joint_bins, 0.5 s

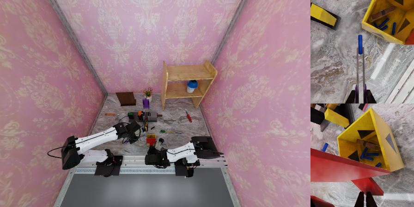R joints 95 81 31 -12 42 110, 88 -22 63, 62 40 -67, -21 -74 -64, 5. L joints -54 74 51 -53 0 8, 150 102 106, 13 -21 -97, -88 -47 -2, 14. Camera -111 -54 898, 62 0 -79, 0 -100 0

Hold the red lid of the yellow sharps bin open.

128 128 128 128 128 128 11 129 164 167 116 145 201 31
